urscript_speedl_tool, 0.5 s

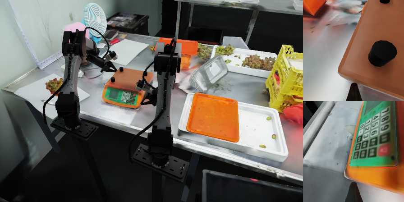R -49 687 764, -75 66 0, 8 9 99, 0. L -232 663 1051, 81 58 2, -1 5 -100, 0. Camera 731, 0 66 75, 100 0 0

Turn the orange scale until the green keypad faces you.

speedl(in_tool([-0.028, -0.024, -0.008, 0.06, -0.10, 0.12]), a=5) # right
rq_move(255) # right
speedl(in_tool([-0.028, -0.026, -0.038, 0.14, -0.13, 0.08]), a=5) # left
rq_move(255) # left
